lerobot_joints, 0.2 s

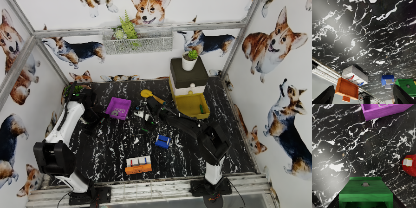R joints 38 106 82 -38 -9 -18, 333 6 110, 25 41 -88, 86 -50 1, 58. L joints -7 99 90 -88 15 -66, 280 231 166, -13 -24 -96, 87 -49 1, 86. Camera -110 -26 954, 56 -3 -83, -6 -100 -1
{"right_j1.pos": 38.1, "right_j2.pos": 106.0, "right_j3.pos": 82.4, "right_j4.pos": -38.2, "right_j5.pos": -8.8, "right_j6.pos": -18.2, "right_grip.pos": 62, "left_j1.pos": -6.6, "left_j2.pos": 98.7, "left_j3.pos": 90.5, "left_j4.pos": -87.6, "left_j5.pos": 14.9, "left_j6.pos": -65.5, "left_grip.pos": 92}

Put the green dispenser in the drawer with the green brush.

{"right_j1.pos": 28.9, "right_j2.pos": 103.8, "right_j3.pos": 84.3, "right_j4.pos": -46.4, "right_j5.pos": -15.1, "right_j6.pos": -27.9, "right_grip.pos": 48, "left_j1.pos": -6.6, "left_j2.pos": 98.7, "left_j3.pos": 90.5, "left_j4.pos": -87.6, "left_j5.pos": 14.9, "left_j6.pos": -65.5, "left_grip.pos": 93}
